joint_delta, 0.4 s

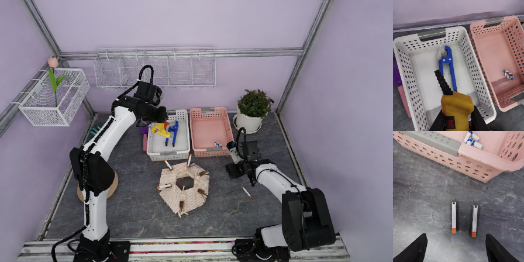R joints 9 80 42 -21 -9 -17, 323 -229 63, 49 24 -84, 45 -89 1, 72. L joints -22 122 126 -57 6 -12, 500 91 217, 51 -32 -80, -26 -94 21, 29. Camera -136 -53 874, 64 -1 -77, -2 -100 0

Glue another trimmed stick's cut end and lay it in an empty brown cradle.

R501521468557478492499 L500500500500500500471
